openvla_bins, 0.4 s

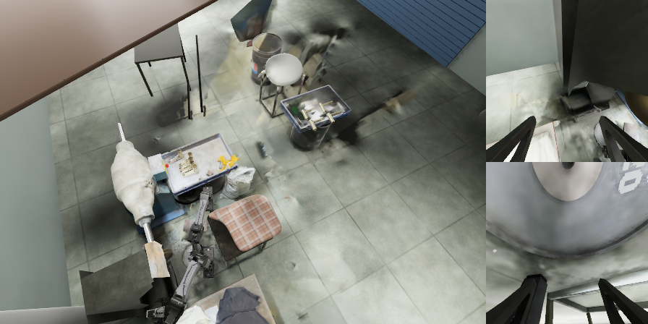R -328 840 2182, 22 50 83, 14 -86 48, 92. L -499 865 1415, -83 33 45, -11 -89 45, 92. Camera 1960, 0 -48 -88

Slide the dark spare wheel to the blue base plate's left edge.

129 135 142 129 120 133 255 128 128 128 128 128 128 255
